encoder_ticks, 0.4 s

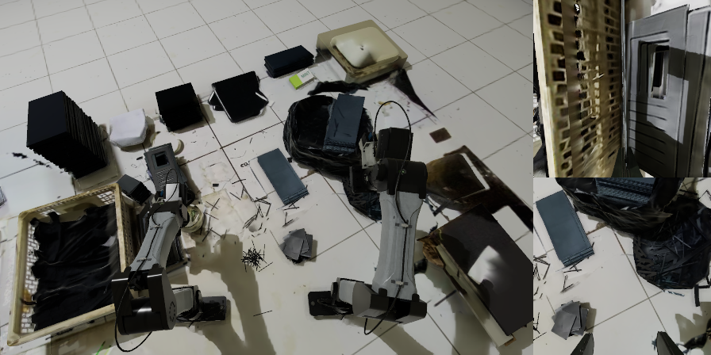R joints -11 77 99 -84 -5 -10, 275 -273 318, 47 -1 -89, 0 -100 1, 49. L joints 4 77 48 -53 -42 -6, 221 358 123, 5 68 -74, 24 -72 -65, 2. Camera -92 -11 987, 50 0 -87, -4 -100 -2
1917,2926,3170,1090,1995,1929,49,2092,2920,2592,1440,1570,1978,2

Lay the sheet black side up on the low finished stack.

1917,2926,3170,1090,1995,1929,49,2090,2934,2541,1499,1572,1976,0
